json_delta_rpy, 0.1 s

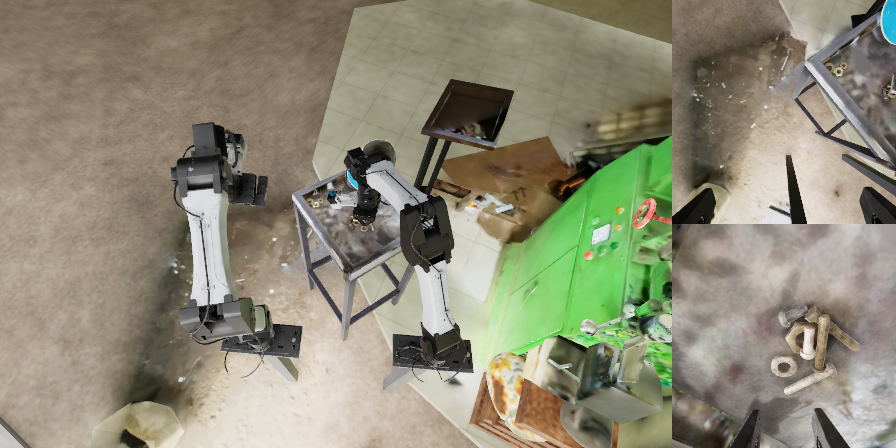R 364 -32 62, -3 -3 -100, 98 -19 -2, 34. L 268 271 302, 47 -1 -88, -1 -100 1, 95. Camera -191 20 988, 50 3 -87, 8 -100 1

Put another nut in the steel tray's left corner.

{"right": {"position": {"x": -0.3, "y": -0.2, "z": -0.3}, "grip": 0.36}}
